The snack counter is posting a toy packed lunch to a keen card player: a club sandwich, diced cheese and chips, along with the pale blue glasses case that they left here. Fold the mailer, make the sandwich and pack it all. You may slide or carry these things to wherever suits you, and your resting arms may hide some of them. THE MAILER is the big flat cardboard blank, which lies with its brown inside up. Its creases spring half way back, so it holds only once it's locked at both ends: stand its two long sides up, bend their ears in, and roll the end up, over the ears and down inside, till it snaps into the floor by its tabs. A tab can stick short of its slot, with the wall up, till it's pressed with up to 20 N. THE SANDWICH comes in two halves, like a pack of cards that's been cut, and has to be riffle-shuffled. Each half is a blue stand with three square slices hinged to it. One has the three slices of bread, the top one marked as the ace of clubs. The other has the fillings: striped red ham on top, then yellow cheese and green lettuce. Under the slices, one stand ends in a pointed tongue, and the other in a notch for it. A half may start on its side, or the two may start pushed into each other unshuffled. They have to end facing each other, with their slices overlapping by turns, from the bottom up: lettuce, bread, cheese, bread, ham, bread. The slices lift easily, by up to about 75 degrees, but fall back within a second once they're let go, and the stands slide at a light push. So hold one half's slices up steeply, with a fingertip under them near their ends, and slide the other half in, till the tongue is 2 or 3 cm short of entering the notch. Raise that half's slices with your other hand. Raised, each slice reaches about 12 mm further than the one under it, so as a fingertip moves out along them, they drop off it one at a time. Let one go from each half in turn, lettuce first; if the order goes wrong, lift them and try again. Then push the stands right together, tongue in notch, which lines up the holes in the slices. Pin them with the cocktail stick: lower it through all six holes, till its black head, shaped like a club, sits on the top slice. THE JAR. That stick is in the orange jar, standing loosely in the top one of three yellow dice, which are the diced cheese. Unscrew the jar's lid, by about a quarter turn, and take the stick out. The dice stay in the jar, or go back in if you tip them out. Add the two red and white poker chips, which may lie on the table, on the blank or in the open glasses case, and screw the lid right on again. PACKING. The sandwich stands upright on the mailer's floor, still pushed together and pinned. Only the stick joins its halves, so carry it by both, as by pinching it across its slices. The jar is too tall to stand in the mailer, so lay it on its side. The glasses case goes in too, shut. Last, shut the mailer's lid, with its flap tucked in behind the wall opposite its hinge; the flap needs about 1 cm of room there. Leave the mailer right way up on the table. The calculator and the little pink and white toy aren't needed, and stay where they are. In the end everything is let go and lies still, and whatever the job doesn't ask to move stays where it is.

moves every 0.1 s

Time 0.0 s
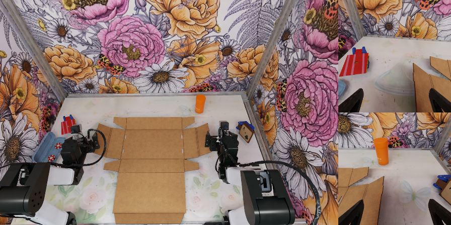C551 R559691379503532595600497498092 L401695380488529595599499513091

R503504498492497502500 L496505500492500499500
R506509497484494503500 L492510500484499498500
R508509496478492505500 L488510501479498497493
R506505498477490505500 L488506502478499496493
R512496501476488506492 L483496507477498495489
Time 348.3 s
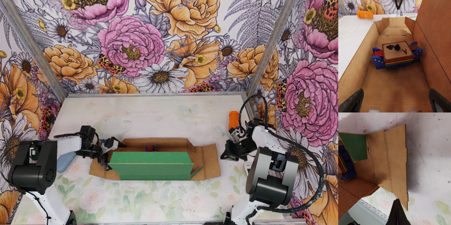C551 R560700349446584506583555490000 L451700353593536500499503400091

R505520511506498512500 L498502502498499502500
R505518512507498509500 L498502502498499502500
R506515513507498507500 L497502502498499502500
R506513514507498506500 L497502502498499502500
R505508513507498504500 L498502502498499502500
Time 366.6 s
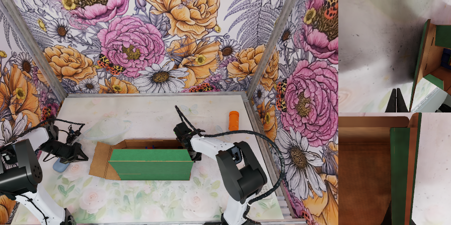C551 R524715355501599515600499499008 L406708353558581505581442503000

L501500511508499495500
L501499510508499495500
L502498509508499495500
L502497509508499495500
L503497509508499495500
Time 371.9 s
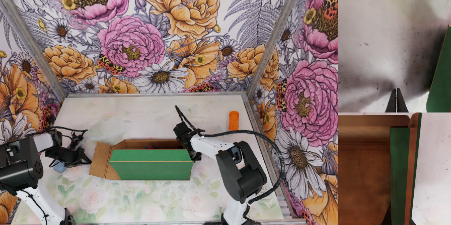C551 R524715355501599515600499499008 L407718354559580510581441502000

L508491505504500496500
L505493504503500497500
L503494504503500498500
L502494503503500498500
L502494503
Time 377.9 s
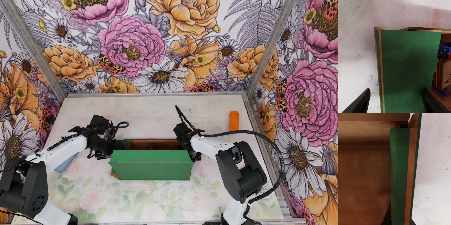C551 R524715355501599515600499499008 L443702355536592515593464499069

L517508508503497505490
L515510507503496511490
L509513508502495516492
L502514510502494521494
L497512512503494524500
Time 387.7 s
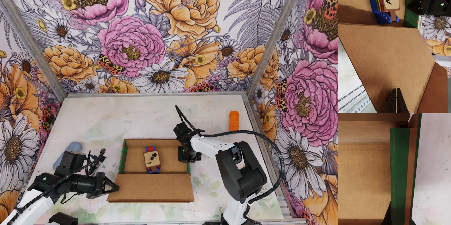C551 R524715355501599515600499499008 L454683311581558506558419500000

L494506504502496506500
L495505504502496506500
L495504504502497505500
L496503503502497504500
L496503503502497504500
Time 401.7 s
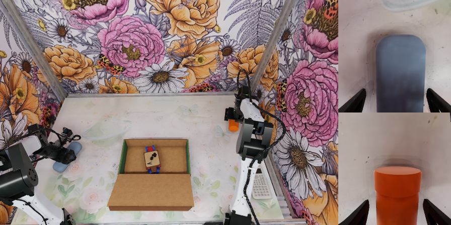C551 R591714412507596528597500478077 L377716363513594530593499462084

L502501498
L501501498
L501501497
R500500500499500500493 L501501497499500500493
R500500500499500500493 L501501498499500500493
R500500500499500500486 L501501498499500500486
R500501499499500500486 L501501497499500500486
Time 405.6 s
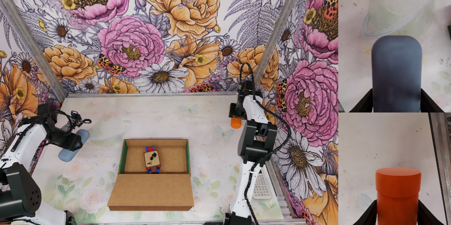C551 R591702410508594532598499478053 L397688362513595527593497464060

R486463489503500500490 L530479499504487505490
R483463488 L532482500505486505490
R487466492504500500490 L520486499505488504490
R487467491504501500490 L519488499505487504490
R487467491503501500490 L521489499505486504490
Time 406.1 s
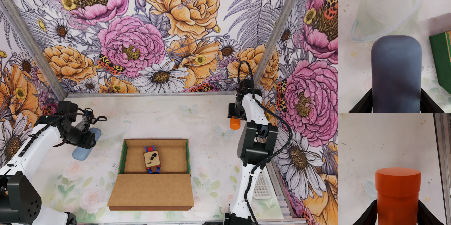C551 R587698405507596529598499480053 L414684361509595529596500472060

R485467488 L530490498505486504490
R487468491503501500490 L524490499505489503490
R487467490504502500490 L521489500506488503490
R487467490503502501490 L521488501506487503490
R486466488503502501490 L528487501506486504490
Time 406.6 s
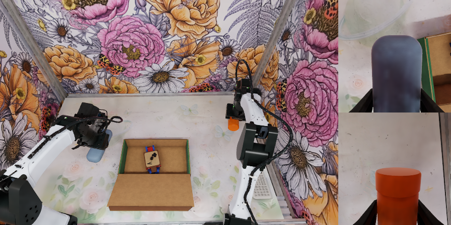C551 R583694400507597525598498480053 L429684359505596529598501479060

R488467490504502500490 L524487503506489503490
R487466491505501500490 L522488505506488503490
R487466491505501500490 L523491505505487503490
R486467490505501501490 L529491504504486504490
R488470493505502501490 L523491504504489503490
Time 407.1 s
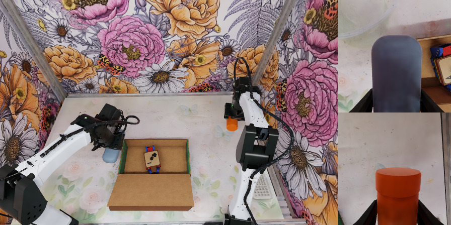C551 R580690397506597524598498481053 L442682358503595530599502485060

R491474495505502500490 L522491505505488503490
R494478498505502500490 L522491504505488503490
R495479499505502500490 L528491505505488503490
R496479500505502500490 L524491504505491503490
R496479500506502500490 L522494504505491503490
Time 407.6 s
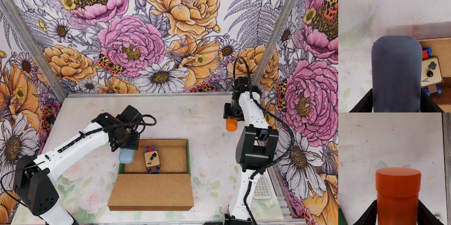C551 R578689396506597523598499481053 L458682357502595530600501491060

R496479501506501500490 L522496505505491503490
R496478502506501500490 L527497506506491503490
R496478502506501500490 L533500504505493503490
R496478502506501500490 L533502504505494503490
R496478502507501500490 L527501505505494503490
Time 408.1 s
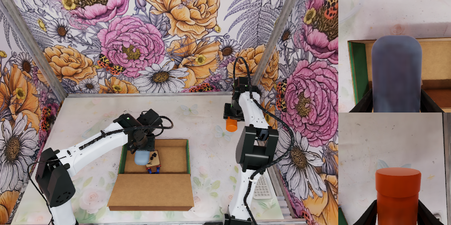C551 R578689395506597523598499481053 L475684356501595530600501495060

R496478503507501500490 L527502505505495503490
R496479503506501500490 L528502505505495504490
R497483503505501500490 L526501505506495504490
R497485503505501500490 L528502504506496504490
R497485503505501500490 L526502504505496504490
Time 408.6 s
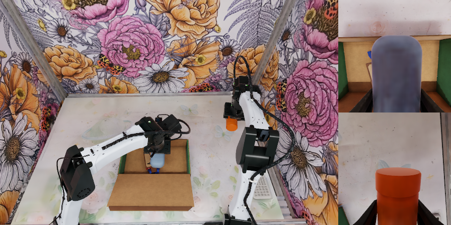C551 R578687395506597524598499481053 L491688355500595531600501496060

R497485503505501500490 L525501506505496503490
R497485503505501500490 L521501506505496503490
R497485503505501500490 L514500504504496503490
R497485503505501500490 L509499504504497503490
R498486503505501500490 L506497505504497503490
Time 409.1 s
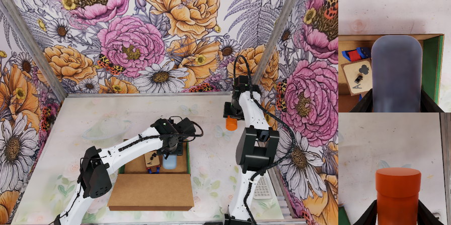C551 R577685395506597525598499480053 L502691354501595530600499497060

R499489503504501500490 L504497505504497503490
R500494503 L503497505504497503490
R500499503 L501498504504498504490
R500500503 L500498504504498504490
R500500503 L501497505504498503490
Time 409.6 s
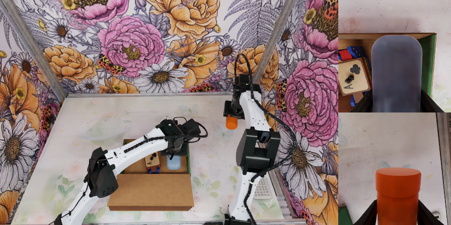C551 R577683395506596527598499479053 L506692354502595530600499498060

R500500503 L501497505504498503490
R500500503 L498496506504498503490
R500500503 L495496506504498503490
R500500502 L493496505504498504490
L493496506504498503490
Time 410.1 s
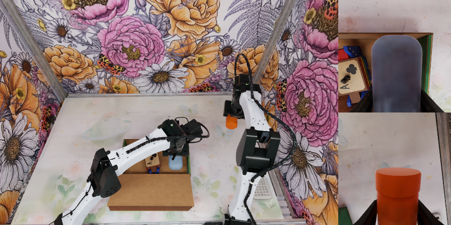C551 R577683396506596528598499479053 L508692354502595530600499498060

L493496506504498503490
L494496506505499503490
L494496506505499503490
L494496506505499503490
L494496506505499503490
L494496506505499503490
L494496506504499503490
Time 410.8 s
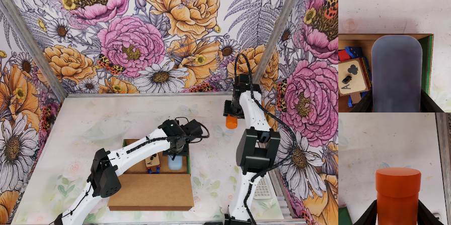C551 R577683396506596528598499479053 L507692354500595531600500498060

L495496505503499502490
L496497503
L497497502
L497497502
L497497502
L497497502
L497497502
L497497502
L497497502
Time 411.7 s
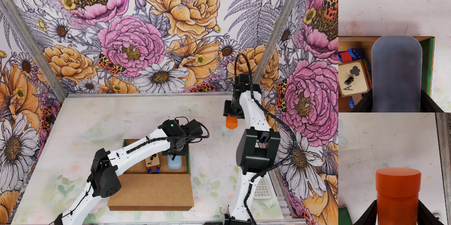C551 R577683396506596528598499479053 L507692355499594533600501499060

L497497501
L498498501
L498498501
L498498500
L498498500
L498498500
L498498500
L498498500
L498498500
L498498500
L498498500
L500502501
L502505501
L504508501
L504508501
L504511501
L505514501
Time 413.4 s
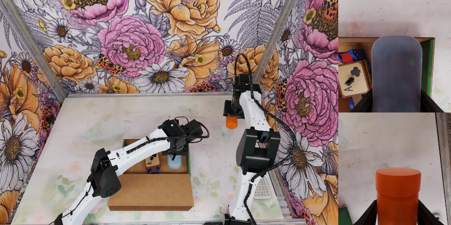C551 R577683396506596528598499479053 L507692355499594534600502499060

L506516501
L507515501
L507513501
L506512500
L505512499
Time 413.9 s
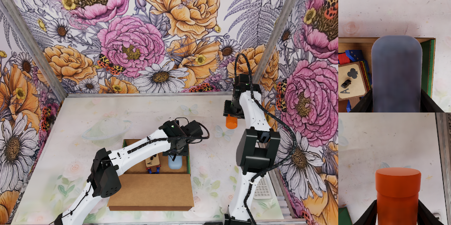C551 R577683396506596528598499479053 L507693356499594534600501499060

L505512499
L504512499
L504511499
L504511499
L505510499
L504510500
L505510500
L504510500
L504510499
L504510500
L505510500
L504510499
L504510500
L505510500
L504510500
L504510500
L504510500
L505510499
L504510499
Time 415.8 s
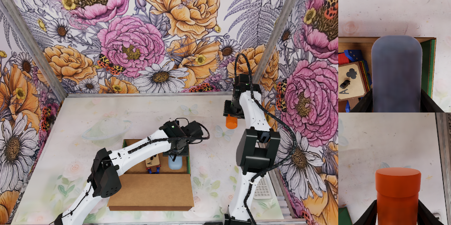C551 R577683396506596528598499479053 L508694356499594534600501499060

L504509500
L504508500
L503507500
L503507500
L503506500
L503506500
L503506500
L503506500
L503506500
L503506500
L503506500
L503506500
L503506500
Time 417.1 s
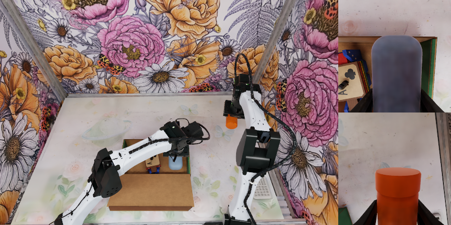C551 R577683396506596528598499479053 L508695356499594534600501499060

L503506500
L502504499
L502501500
hold
hold
L503506501501500499490
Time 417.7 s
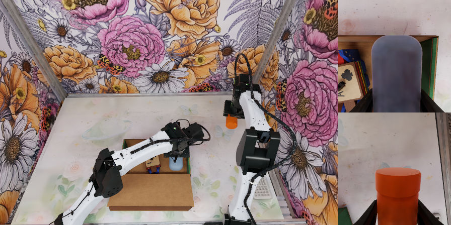C551 R577683396506596528598499479053 L508697355499594533600502499060

L506512503502500497490
L505519502
L504519501
L505513502502500497490
L506509503502500496490
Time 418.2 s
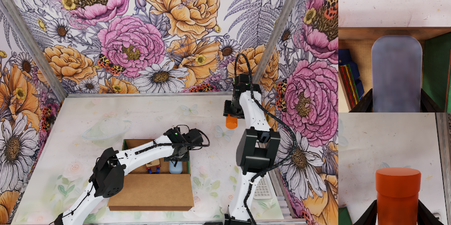C551 R577683396506596528598499479053 L508706355497594533600503499060

L504510502502500497490
L501513501
L501508500
L502505501
L503503502
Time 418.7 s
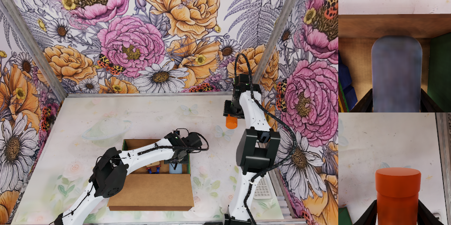C551 R577683396506596528598499479053 L508713355498594533600502499060

L501505501501500498490
L500502500
L501501500
L501502500
L500504499
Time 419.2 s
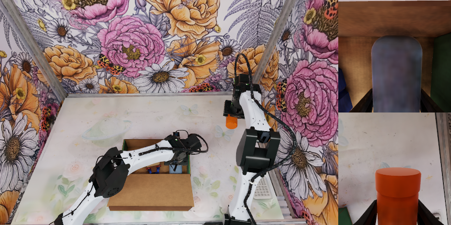C551 R577683396506596528598499479053 L508715355499594534600502499060

L499505499500500500490
L499507499
L499507499
L499507499
L499507499
L499507499
L499506499
L499506499
L499506499
L499506499
L499506499
L499506499
L499506499
L499506499
L499506499
L499506499
L499506499
L499506499
L499506499
L499506499
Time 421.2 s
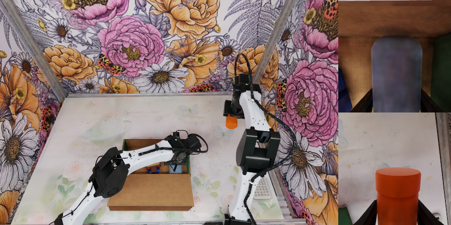C551 R577683396506596528598499479053 L508715355499594534600502499060

L499506499500500500514
L499506499500500500507
L499505499
L503500500
hold
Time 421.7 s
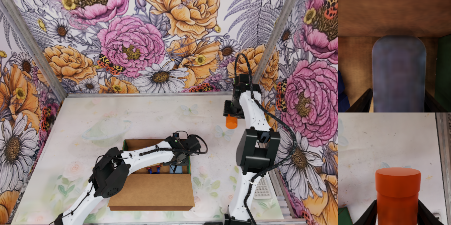C551 R577683396506596528598499479053 L508717356499594535600502499067

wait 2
L496491496497500502500
L492482493496500504500
L491465493496500504500
L492452494497500504500
L497440498499502500500
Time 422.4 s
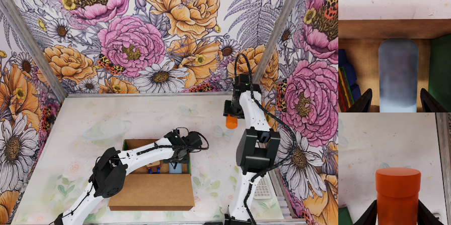C551 R577683396506596528598499479053 L508708356497594534600503499067

L500432501501505497500
L497445505503512495493
L493456509505518494493
L485471509504524495488
L485476514505528495491
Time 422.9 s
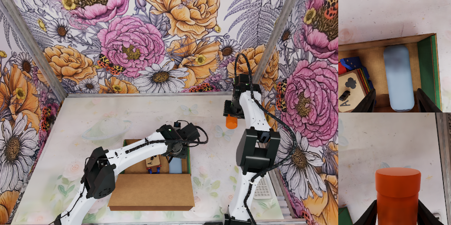C551 R577683396506596528598499479053 L506697357504593536599502484054

L486479517505530494488
L489481516505532494492
L491482514505533494489
L492481513505534494492
L492479512506534494489
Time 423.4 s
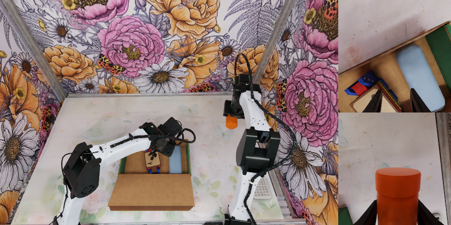C551 R577683396506596528598499479053 L496699362515593533588503452036

L492478512506534494493
L491476511506534494490
L491476511506534493493
L489476510506534493489
L488476508506534493492
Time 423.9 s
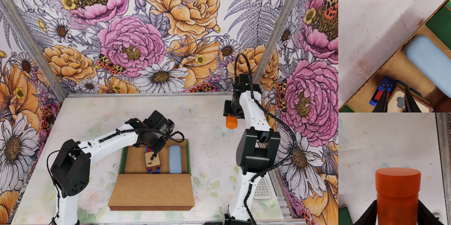C551 R577683396506596528598499479053 L489699366524593528569504427022

L489476508507534493489
L489476507507534493493
L489476508507534493493
L488476508508533493500
L493477504506525494500
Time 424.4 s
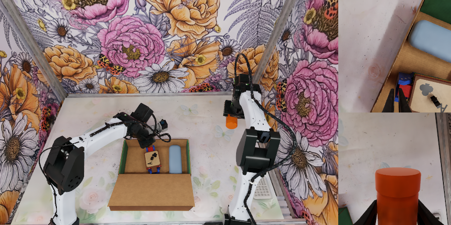C551 R577683396506596528598499479053 L481698371534592520538506408005

L497483500504519495496
L502488497501515495500
L502492499500512495500
L502495500499510496500
L501497502499507496500
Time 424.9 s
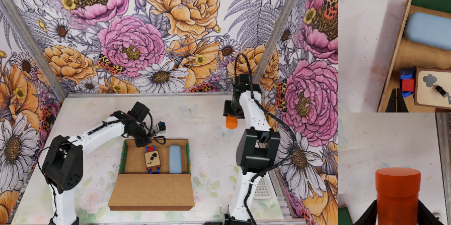C551 R577683396506596528598499479053 L479699371536592517525508403000

L502499502498506496500
L503499502498506496500
L501497502499504497500
L499495502499503498500
L500492502500502497500
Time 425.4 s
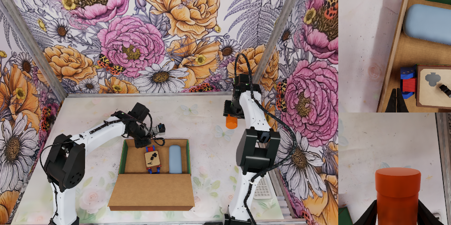C551 R577683396506596528598499479053 L478701370534593514522507403000

L500492503500502497500
L501492504500501497500
L501492504500501497500
L501492504500501497500
L501491504500501497500
L501491504500501497500
L501491504500501497500
L501491505500501496500
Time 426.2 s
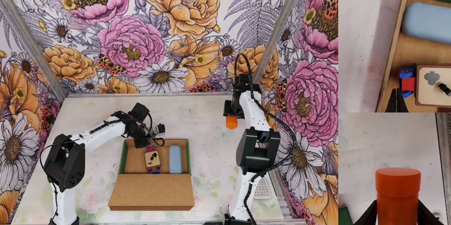C551 R577683396506596528598499479053 L478701370534593513521506403000

L501492505500501496500
L502491505500501496500
L502492504500501496500
L503492504500502496500
L503491504500502496500
L503499503495501500500
L502507502490501503500
L503513503491501502500
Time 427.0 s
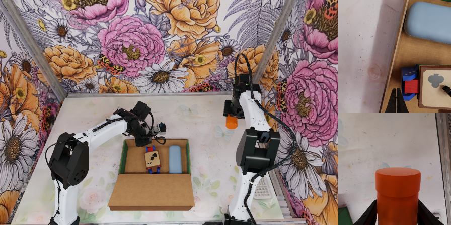C551 R577683396506596528598499479053 L479703372532594510521503402000

L502517500494501500500
L500515496496501499500
L501512497498501498500
L501512497498501497500
L501509498499501497500
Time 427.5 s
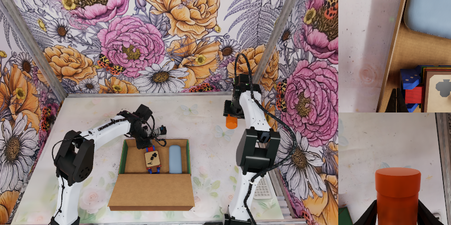C551 R577683396506596528598499479053 L478709371529595507521500402000

L502507497499501497500
L503505493498501498500
L502504491497501498500
L502503489497501498500
L503502486497501497500
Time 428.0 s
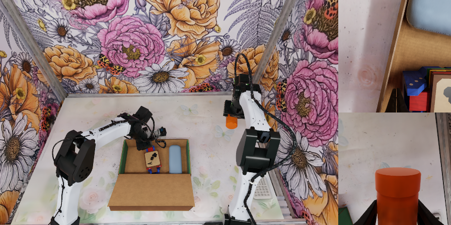C551 R577683396506596528598499479053 L478712371529595508522502402000

L504500486497501497500
L505496486496501497500
L506493486496502497500
L506492486496502497500
L506492486496502497500
L506492486496502496500
L506492486496502496500
L506492486496502497500
L506492486496502496500
L506492486496502496500
L506492486496502497500
L506492486496502496500
L506492486496502496500
L506492486496502497500
L506492486496502497500
L506492486496502496500
L506492486496502496500
L506492486496502496500
L506492486496502496500
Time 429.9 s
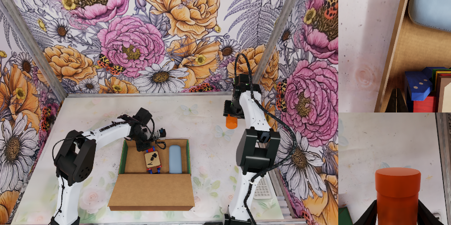C551 R577683396506596528598499479053 L477714371529595509522502403000

L506492486496502496500
L506492487496502497500
L506492489497502497500
L505493492497502497500
L504493495498501497500
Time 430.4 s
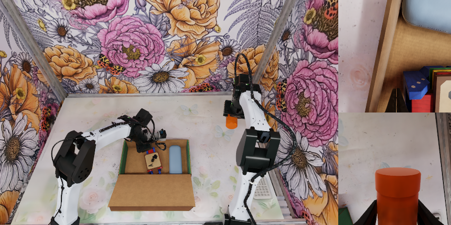C551 R577683396506596528598499479053 L478713369529595507522501402000

L504493495498501497500
L504493495498501497500
L504494495498501497500
L504494495498501497500
L504494495498501497500
L504494495498501497500
L504494495498501497500
L503494496
L502495498
L502496499
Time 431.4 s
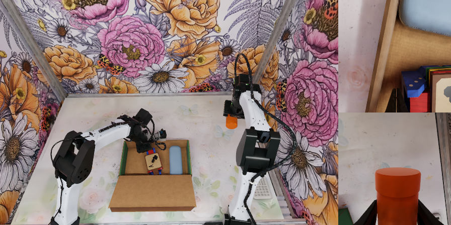C551 R577683396506596528598499479053 L478712368531595505521498402000

L501497501
L501497501
L501497501
L501497501
L501497501
L501497501
L501497501
L500498501
L500498502
L500499502
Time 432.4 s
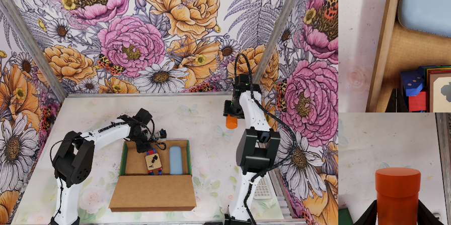C551 R577683396506596528598499479053 L479712367532595505521498402000

L500499502
L500499502
L500499502
L500499502
L500500502
L500499502
L498492501499500501500
L495484500498500502500
L495472501498500503500
L494463501498500503500
L495456503
L494452505502500501500
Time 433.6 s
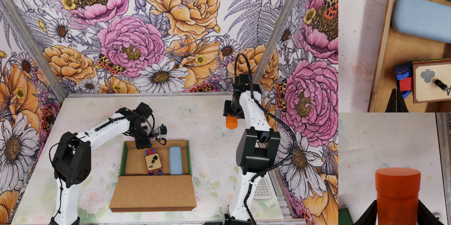C551 R577683396506596528598499479053 L479701366530595499521493402000

L493451505504499500500
L493463506504499501500
L487465502506499500500
L482465500507499499500
L478461497509499498500
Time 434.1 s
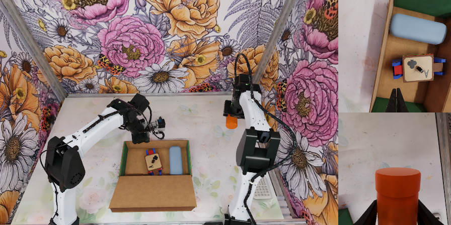C551 R577683396506596528598499479053 L478685363533594503520496402000

L480467500508499498500
L470480503507495498500
L459493507506491499500
L456500510505490499500
L456499515507489498500
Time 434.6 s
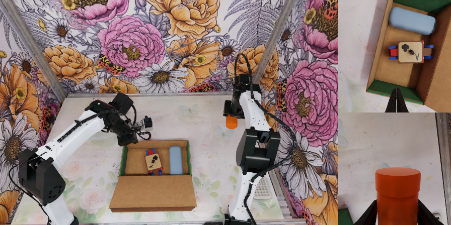C551 R577683396506596528598499479053 L466677357536593507526497404000

L459499518508489497500
L456503517507488498500
L454504517507487498500
L453505517507487498500
L453505516506488498500
